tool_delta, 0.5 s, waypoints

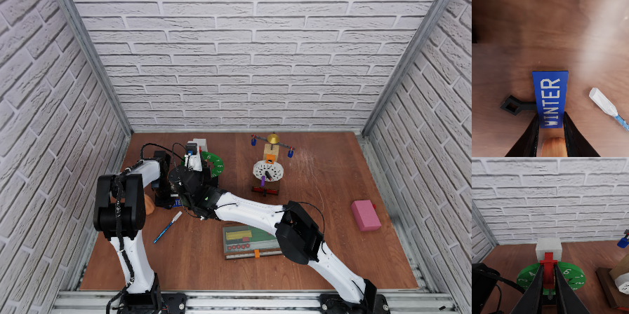R -131 662 527, 0 13 99, 100 1 0, 16. L -267 883 464, -1 100 0, 17 0 -99, 33. Camera 896, 0 79 62, 100 0 0

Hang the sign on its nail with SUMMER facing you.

R500503502499500499518 L500500500500500501495
